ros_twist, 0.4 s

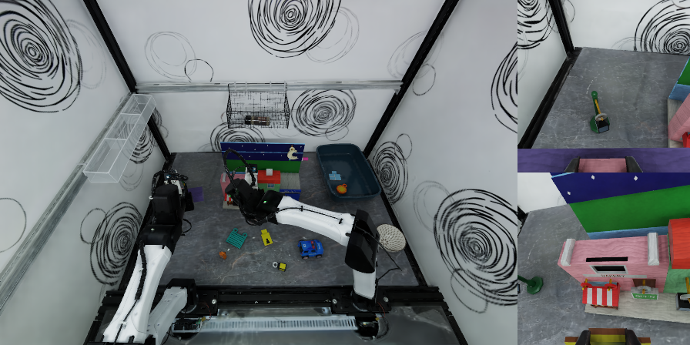R 334 107 234, 79 22 -56, 8 -96 -27, 23. L 305 337 264, 87 21 -44, 21 -98 -5, 28. Camera -128 55 890, 64 0 -77, -1 -100 0

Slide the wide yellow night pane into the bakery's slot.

right_twist: {linear: {x: 0.130, y: 0.069, z: -0.029}, angular: {x: -0.27, y: -0.41, z: -0.28}}
right_gripper: {position: 0.000}
left_twist: {linear: {x: 0.000, y: 0.000, z: 0.000}, angular: {x: 0.00, y: 0.00, z: 0.00}}
left_gripper: {position: 0.000}
